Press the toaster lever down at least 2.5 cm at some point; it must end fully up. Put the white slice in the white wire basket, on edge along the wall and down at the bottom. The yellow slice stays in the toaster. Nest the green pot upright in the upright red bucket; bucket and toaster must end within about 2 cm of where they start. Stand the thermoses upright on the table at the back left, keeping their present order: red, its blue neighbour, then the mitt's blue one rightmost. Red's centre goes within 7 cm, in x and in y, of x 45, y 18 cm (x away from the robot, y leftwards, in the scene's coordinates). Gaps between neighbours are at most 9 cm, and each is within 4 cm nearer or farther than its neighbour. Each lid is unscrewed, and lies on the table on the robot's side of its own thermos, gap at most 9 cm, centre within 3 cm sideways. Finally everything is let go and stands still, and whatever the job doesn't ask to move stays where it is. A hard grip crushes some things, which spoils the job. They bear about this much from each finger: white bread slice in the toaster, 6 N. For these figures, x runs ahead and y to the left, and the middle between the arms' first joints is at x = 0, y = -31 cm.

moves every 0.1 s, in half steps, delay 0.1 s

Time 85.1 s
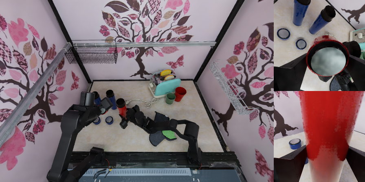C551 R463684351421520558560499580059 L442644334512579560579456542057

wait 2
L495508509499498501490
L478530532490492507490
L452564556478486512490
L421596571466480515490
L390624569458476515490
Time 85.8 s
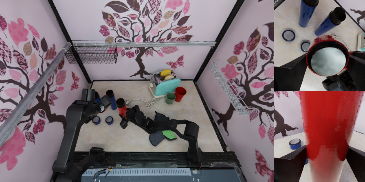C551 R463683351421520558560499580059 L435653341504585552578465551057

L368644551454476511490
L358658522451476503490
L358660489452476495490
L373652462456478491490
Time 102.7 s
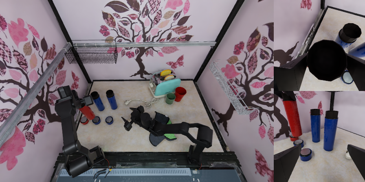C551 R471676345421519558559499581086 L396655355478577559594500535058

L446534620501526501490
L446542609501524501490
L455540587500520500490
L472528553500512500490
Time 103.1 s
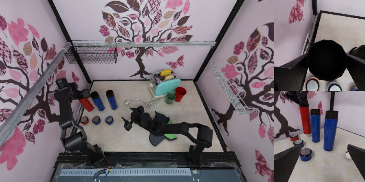C551 R471676345421519558559499581086 L385663377489577562598499519058

L488510522
L499500504
hold
hold
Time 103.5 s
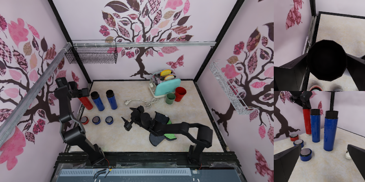C551 R471676345421519558559499581086 L383665381491577563599499515058

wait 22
L500512500
L500522500
L500530500
L500528500
L500516500501500499518
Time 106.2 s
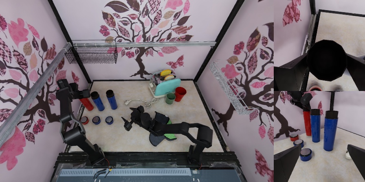C551 R471676345421519558559499581086 L383670381491577563599499515058

L500504500501500499518
L500500500500500500514
hold
hold
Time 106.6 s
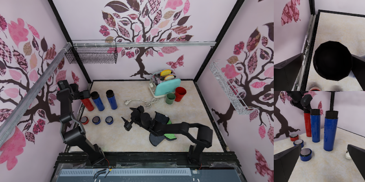C551 R471676345421519558559499581086 L383670381492576564599499515076

hold
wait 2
L505464472
L509424442
L510402438509500503475
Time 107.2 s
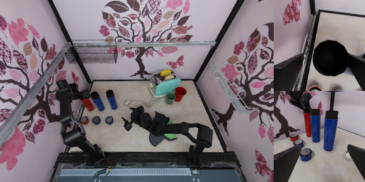C551 R471676345421519558559499581086 L384666378491577563599498516075

L509404450517502502475
L507406457520502502462
L507406457520500502483
L509406456520500502462
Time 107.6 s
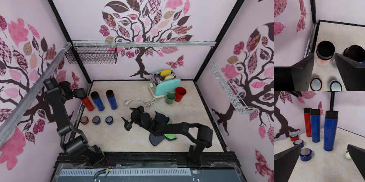C551 R471676345421519558559499581086 L385647368490569571599498515026

L507406455521500504483
L506442473511500503491
L501482493
hold
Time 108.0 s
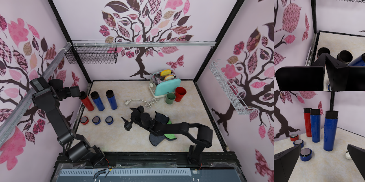C551 R471676345421519558559499581086 L386632362489561578599499515000

hold
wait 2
R503500506
R512506522496506496500
R525512549491512492500
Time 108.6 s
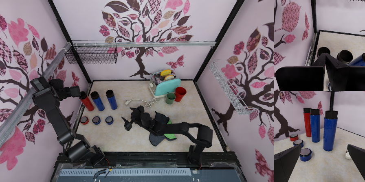C551 R472676347422520559560499580086 L386632362488561578599499516000

R540518571487518488500
R559524589484524485500
R576526600481528482500
R594528604478532482500
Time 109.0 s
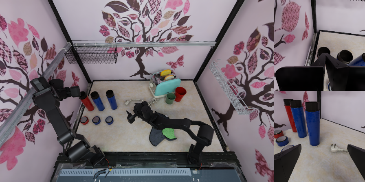C551 R484681363435535568572500569086 L386632362489562578599499516000

R613530605476536482500
R628528600473538482500
R641526590470540482500
R649522576468540484500
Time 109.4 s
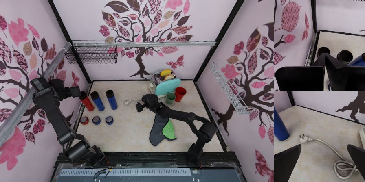C551 R505686381457552574586500551086 L386632362489562578599499516000

R651522559469540487500
R650516543471540489500
R644512529472538492500
R630508514473534494500
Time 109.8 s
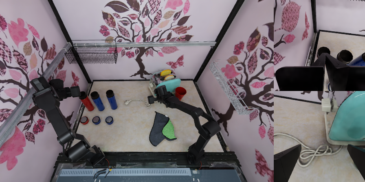C551 R536689391482570569597500525086 L386632362489562578599499516000

R613506503477528495500
R593504498482524496500
R568502496484518499500
R538500498490510499500
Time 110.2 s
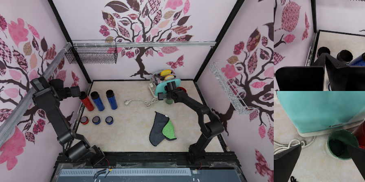C551 R557690392498580560600499505086 L386632362489562578599499516000

R514500497
hold
hold
hold
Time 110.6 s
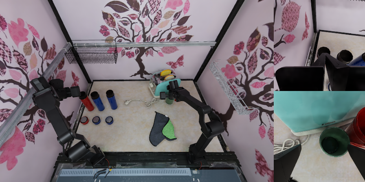C551 R561690391500582557600498502086 L386632362489562578599499516000

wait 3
R499510507500500500480
R496520513500500500480
R496518510500500500493
R496520510500500500488
R497524511500500500478
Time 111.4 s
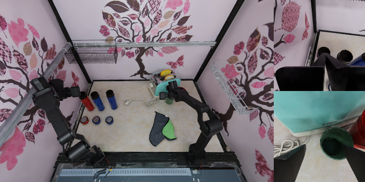C551 R560693393500582557600499502054 L386632362489562578599499516000

R497520509500500500493
R499520507500500500496
R499524510500498500487
R499522507
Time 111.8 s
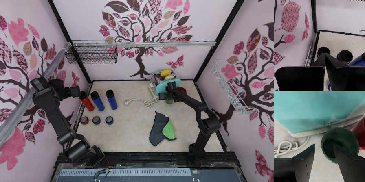C551 R559698395500582558600499502034 L386632362489562578599499516000

R497522506
R499526507
R500520506
R500520506
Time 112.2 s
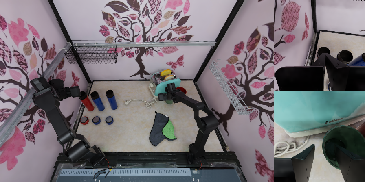C551 R559702396499582557600499503036 L386632362489562578599499516000

R499524507
R500522506
R499510501500500500464
R499508499500500500464
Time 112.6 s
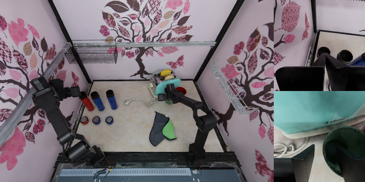C551 R560704398499581559600499503021 L386632362489562578599499516000

R500508497497500500479
R500506497497500500492
R500506497497500500492
R500506497499500499492
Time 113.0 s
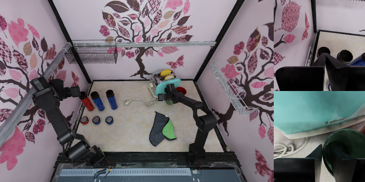C551 R559704398499581559600499503008 L386632362489562578599499516000

R494470497
R491436495
R491412497
R496400502
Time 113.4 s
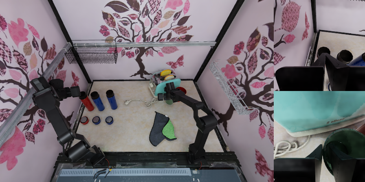C551 R558698396499583556600498503008 L386632362489562578599499516000

R497402503
R500404500
R499402501
R500402500
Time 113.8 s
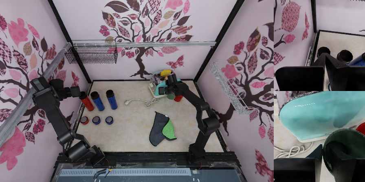C551 R557677397500582557600498503008 L386632362489562578599499516000

R500440500
R501478501
hold
R501496501
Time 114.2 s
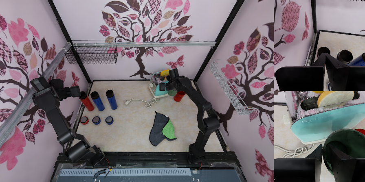C551 R557670397500582557600498503008 L386632362489562578599499516000

R500496500
R500494500
R501496501
R499496501
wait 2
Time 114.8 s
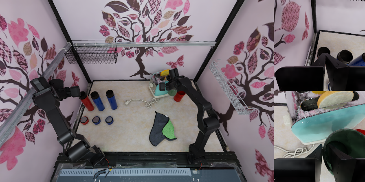C551 R557670397500582557600498503008 L386632362489562578599499516000

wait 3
R526500514497500500493
R586500540492498500493
R639504558489498500493
R626506545492498500493
R558504520
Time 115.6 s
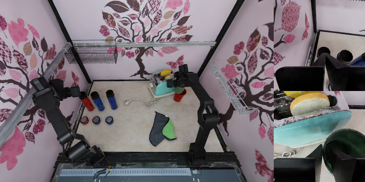C551 R579671406499585552600499503008 L386632362489562578599499516000

R507502504
R494500500
hold
hold
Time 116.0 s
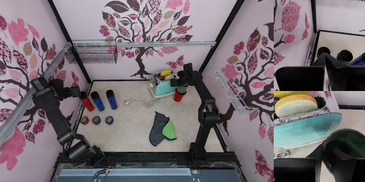C551 R579671406498586552600500504008 L386632362489562578599499516000

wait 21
R500512500
R499520501
R500526500
R501526499
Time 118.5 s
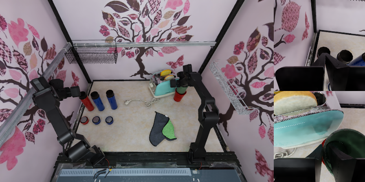C551 R579674406498586551600500504008 L386632362489562578599499516000

R501524499
R500526500
R499526499
R500524500
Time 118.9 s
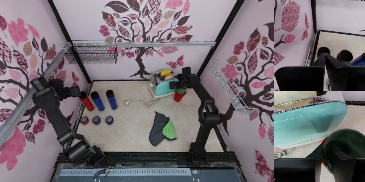C551 R579680406498586551600500504008 L386632362489562578599499516000

R500526500
R500526500
R500526497
R500524500
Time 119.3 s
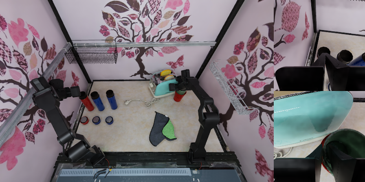C551 R579684406498586551600500504008 L386632362489562578599499516000

R500514500500500500514
R500504500500500500513
R500500500500500500512
hold
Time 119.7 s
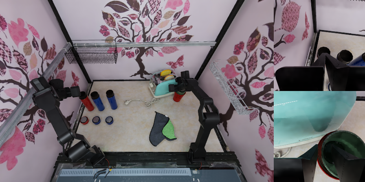C551 R579686406498585552600500504022 L386632362489562578599499516000

hold
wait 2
R500472492
R500442483
R501430470500500500510
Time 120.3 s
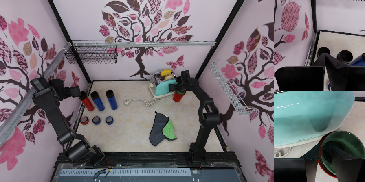C551 R579681405498585552600500504020 L386632362489562578599499516000

R502438463500500500510
R502446460500500500515
R502444460500502500509
R501466476500502500505
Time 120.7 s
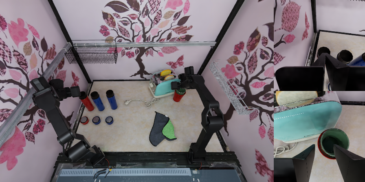C551 R580670399498585552600500504038 L386632362489562578599499516000

R500490492
hold
hold
hold
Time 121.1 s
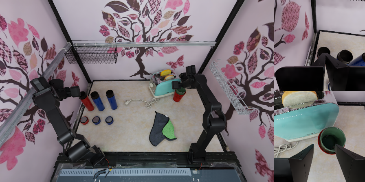C551 R580667396498585552600500503039 L386632362489562578599499516000

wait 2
R500498503
R497498509500506503500
R493494519503516506500
R491494527506524508500
R488492533509528511500
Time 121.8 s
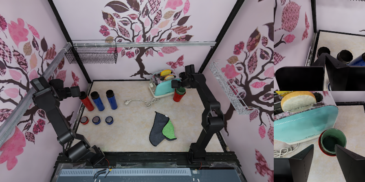C551 R579667399500585553600502496039 L386632362489562578599499516000

R485490539510532512500
R483488541513538515500
R478486546515540519500
R477488547516542521500
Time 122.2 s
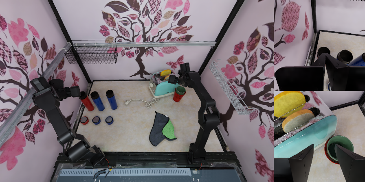C551 R575665408508580560594514470039 L386632362489562578599499516000

R474486547518542522500
R473488543518540522500
R471486539519538524500
R474488536519536524500
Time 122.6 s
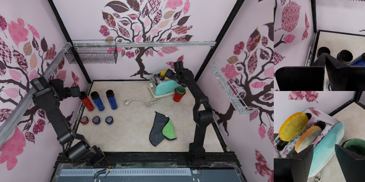C551 R570663416514575565582529450039 L386632362489562578599499516000

R474490533518534522500
R475492529516528521500
R482492522515524517500
R486494514510516512500
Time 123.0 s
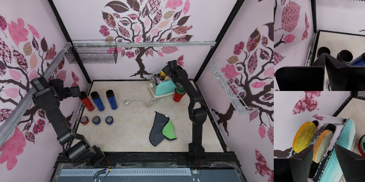C551 R565661422519569570564546438039 L386632362489562578599499516000

R492496509507510507500
R496498504
hold
hold
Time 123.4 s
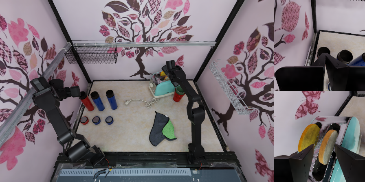C551 R563661424521566572558551436039 L386632362489562578599499516000

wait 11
R499506504499500501494
R497512511499500501494
R499516513497500500494
R499518513
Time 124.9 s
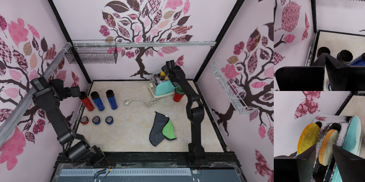C551 R563663426521567571558551436033 L386632362489562578599499516000

R497516511500500500493
R499516510
R500518508499502501500
R499520507
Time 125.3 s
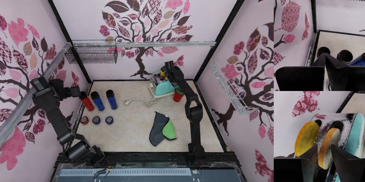C551 R563666428521567571557550435025 L386632362489562578599499516000

R499520504
R500520503
R501514501499500499490
R499510501497500500490
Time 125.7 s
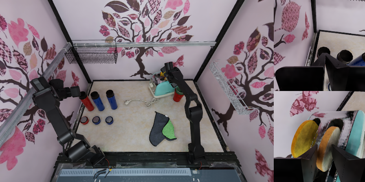C551 R563668428521567571557551435022 L386632362489562578599499516000

R499508501
R500506500
R500508500
R500506500
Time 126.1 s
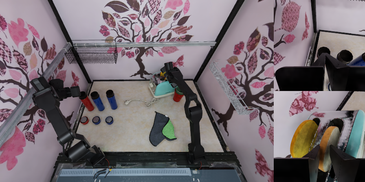C551 R563668428522567571557550435016 L386632362489562578599499516000

R501494499501500499500
R500480497504498498500
R501470496507498498500
R503460494508498500500
R500454494510500501500
R501454493509500503500
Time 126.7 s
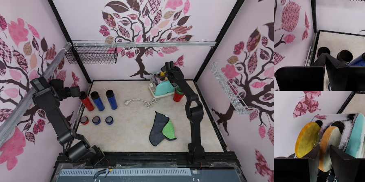C551 R563664428521565573558552437016 L386632362489562578599499516000

R503454494509500503500
R504452493510500501500
R503450491516498501500
R504452490518500504500
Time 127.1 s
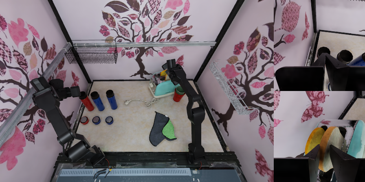C551 R563656427520561577557556440016 L386632362489562578599499516000

R505472489516502507500
R507488484510504507500
R505502483507504507500
R504504487503504506508
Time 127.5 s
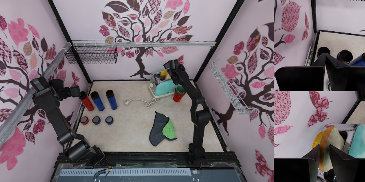C551 R564652424519554582554564445016 L386632362489562578599499516000

R504506490500504506508
R504504490499506507500
R504504490499506507500
R503502491499504507500
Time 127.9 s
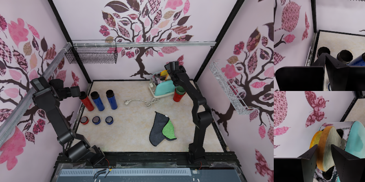C551 R565653423519555581549566444024 L386632362489562578599499516000

R504502493
R503502494499504504500
R501502493496506504500
R501504493494506506500
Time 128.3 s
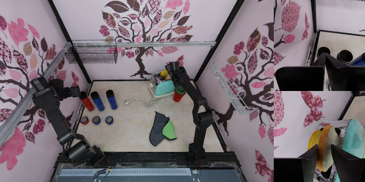C551 R565654421520557580545567441024 L386632362489562578599499516000

R501506493494504506500
R501504493496504504500
R503506494494506506500
R503504497497504503500
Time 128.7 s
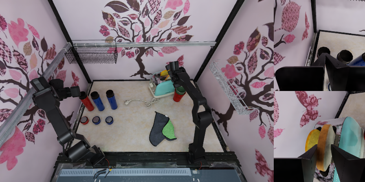C551 R566655420520561576541566437024 L386632362489562578599499516000

R503504494489506503500
R501504493480510506500
R504500493480510506500
R501502496489506503500
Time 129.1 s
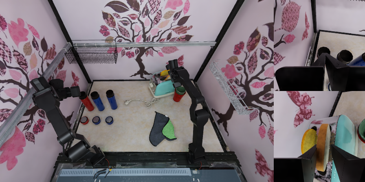C551 R566656419522568569535561429024 L386632362489562578599499516000

hold
hold
hold
hold
